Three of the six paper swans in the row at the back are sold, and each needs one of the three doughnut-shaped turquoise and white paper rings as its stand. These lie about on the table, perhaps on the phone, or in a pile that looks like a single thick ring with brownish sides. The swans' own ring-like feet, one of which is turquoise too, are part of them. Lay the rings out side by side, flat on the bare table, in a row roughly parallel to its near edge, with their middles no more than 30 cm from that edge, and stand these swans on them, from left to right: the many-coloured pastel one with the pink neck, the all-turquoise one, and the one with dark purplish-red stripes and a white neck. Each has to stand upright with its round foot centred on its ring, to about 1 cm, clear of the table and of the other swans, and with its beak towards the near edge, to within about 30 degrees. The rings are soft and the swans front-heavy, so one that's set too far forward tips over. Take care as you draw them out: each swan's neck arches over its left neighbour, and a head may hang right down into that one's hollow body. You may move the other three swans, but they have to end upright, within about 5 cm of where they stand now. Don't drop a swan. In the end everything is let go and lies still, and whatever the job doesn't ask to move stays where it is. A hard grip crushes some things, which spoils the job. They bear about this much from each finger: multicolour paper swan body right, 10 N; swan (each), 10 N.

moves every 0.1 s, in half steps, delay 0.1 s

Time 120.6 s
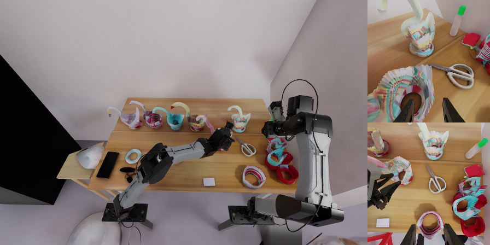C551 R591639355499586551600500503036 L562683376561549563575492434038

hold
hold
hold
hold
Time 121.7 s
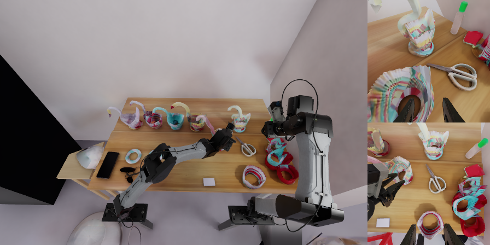C551 R591639355499586551600500503036 L565687378560549563575494434038

L517526517
L515520515
L513512511
L509508510
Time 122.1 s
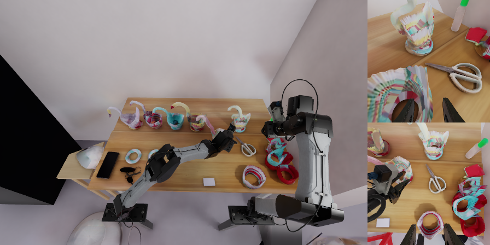C551 R591639355499586551600500503036 L568693379560549563574494433038

L506502508
L502500506
L500498504
L500500504
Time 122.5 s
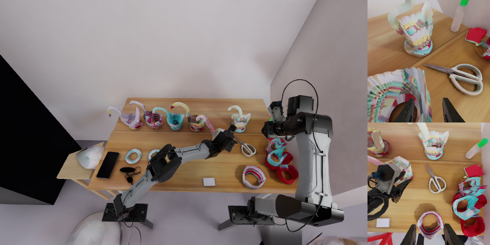C551 R591639355499586551600500503036 L569693380561549563574494433038

L500500504
L500500504
L498500506
L498500506
L496500506
L498500504
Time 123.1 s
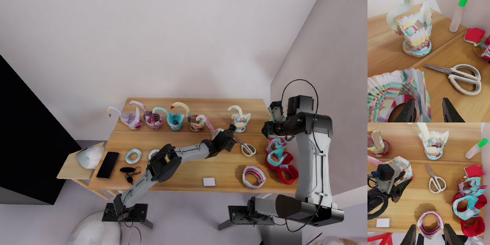C551 R591639355499586551600500503036 L569693380562549562573493432038

hold
hold
hold
L500500500500500500473
L500500500500500500473
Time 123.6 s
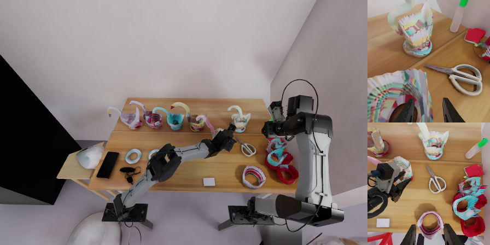C551 R591639355499586551600500502036 L569693380562549562573493432030

L500500500500500500488
hold
hold
hold
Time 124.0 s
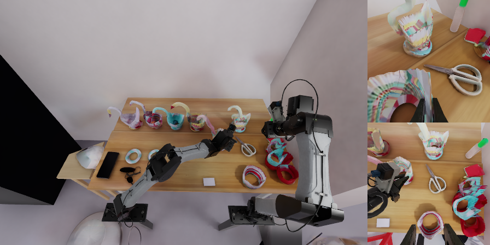C551 R591639355499586551600500502036 L569693380562549562573493432012

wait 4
L500500500500500500506
L500500500500500500506
hold
hold
hold
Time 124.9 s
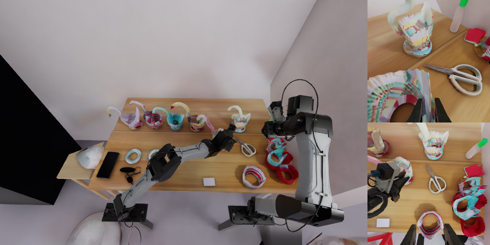C551 R591639355499586551600500502036 L569693380562549562573493432017

hold
L500500500500500500493
L500500500500500500493
hold
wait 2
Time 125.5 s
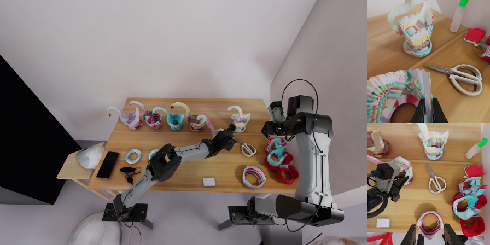C551 R591639355499586551600500502036 L569693380562549561573493432012

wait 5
L502484500500500498500
L502468502502500494500
L496466500502500496500
L488468499500498498500
L484464499
L482460497
L480456497500500500500
L476454497
L478454497
L482456497
L482456495
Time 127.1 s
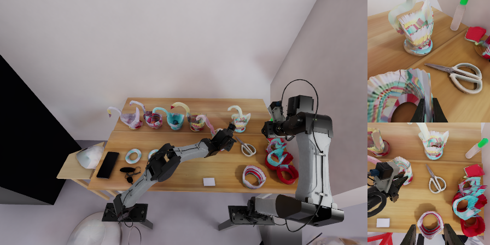C551 R591639355499586551600500502036 L568693380561551561573493432012

L484456495
L484456495
L484456495
L488456497
L494464500
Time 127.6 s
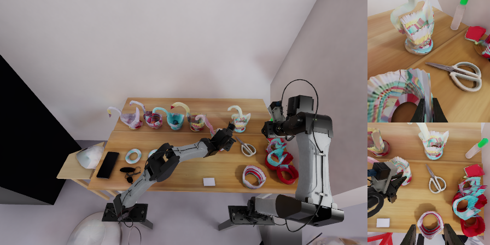C551 R591639355499586551600500502036 L567691380561551561573493432012

L496482500
hold
L498510500
L500508500
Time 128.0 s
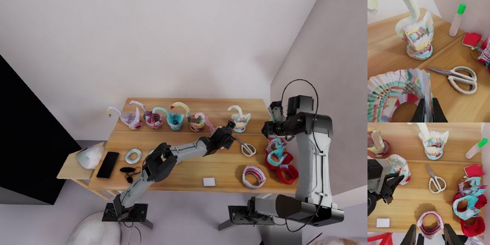C551 R591639355499586551600500502036 L566686380562549561573493432012

L500506500
L500506502
L500506500
L500506500
L500506500
L500506500
L500504500
L500504500
L500504500
L500504500
L500504500
L500504500
L500504500
L480502495498494502500
L458500492498488504500
L424486492498476502500
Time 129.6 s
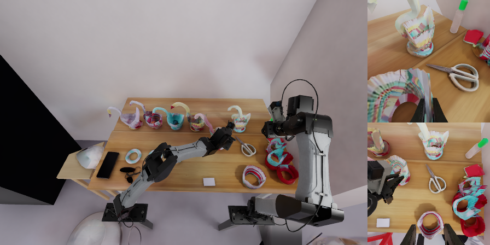C551 R591639355499586551600500502036 L564690379560552561574494432012

L404452497502466494500
L378432504506452490500
L359430511507442488500
L349436517507434488500
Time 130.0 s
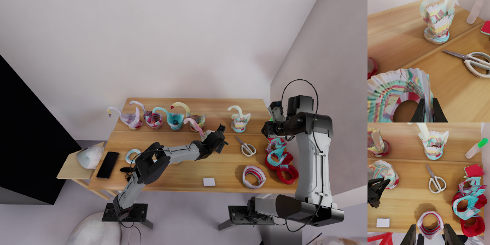C551 R591639355499586551600500502036 L548690376549555568583497444012

L345444518509430488500
L341454516507428488500
L337462512506426490500
L335464512506426490500
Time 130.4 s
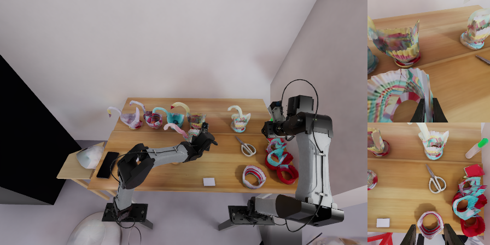C551 R591639355499586551600500502036 L524684377525553581596497472012

L335462512509426488500
L333462512511426489500
L333460510513426489500
L331464508513426489500
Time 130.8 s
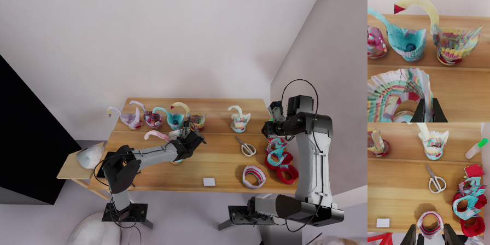C551 R591639355499586551600500502036 L497681378495553584600499507012

L332468506512428491500
L332476504512428491500
L332482500512428493500
L332492498512428495500
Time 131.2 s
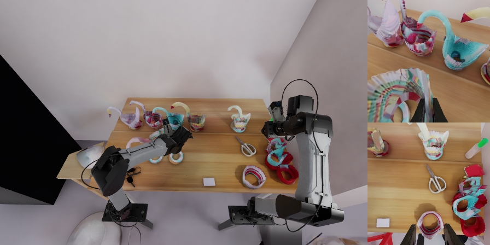C551 R591639355499586551600500502036 L470679378465554577591500542012

L334498496514430497500
L336506492514430499500
L336510488512432503500
L357518485510438502500
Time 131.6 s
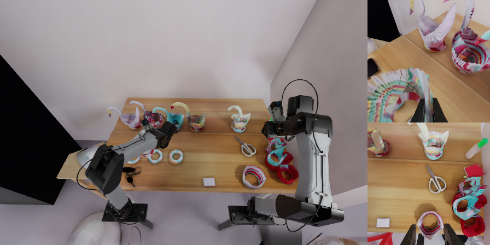C551 R591639355499586551600500502036 L442681378440554559570500572012

L375528484508446504500
L416536488506460504500
L446544491504472506500
L474532495504484506500
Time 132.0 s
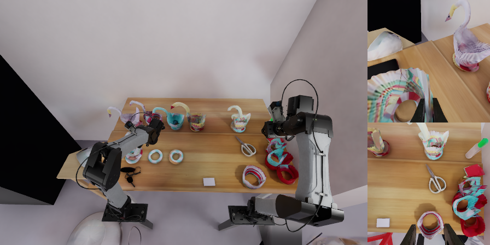C551 R591639355499586551600500502036 L423684376427553542548497588012

L484518495504490506500
L490506500504494508500
L490506500502496508500
L490506500502496508500
